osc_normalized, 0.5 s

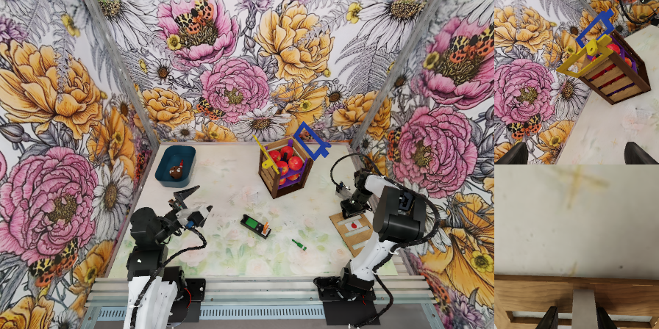R 286 -399 20, -8 -1 -100, 31 -95 -2, 30. L 209 198 295, 73 -69 -4, -48 -46 -75, 77. Camera -138 63 879, 64 -1 -77, 0 -100 1

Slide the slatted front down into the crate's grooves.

[-0.002, 0.002, -0.001, 0.002, -0.002, 0.002, 0.80, 0.000, 0.000, 0.000, 0.000, 0.000, 0.000, -0.67]
